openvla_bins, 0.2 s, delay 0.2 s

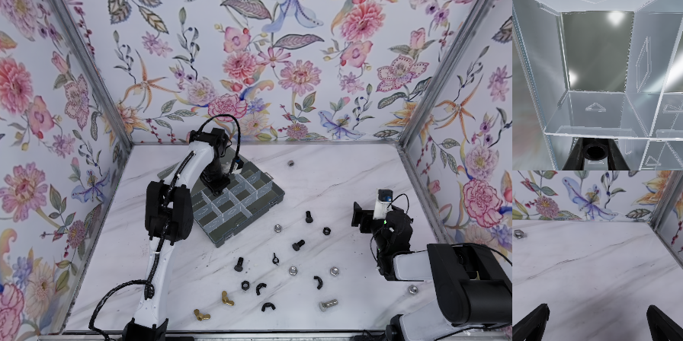R 361 112 914, 6 -52 85, 100 1 -7, 94. L -138 71 1013, -1 62 78, 65 60 -47, 23. Camera 870, -1 -64 -76

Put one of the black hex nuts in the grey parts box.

128 128 128 128 128 128 255 129 127 130 128 128 128 23
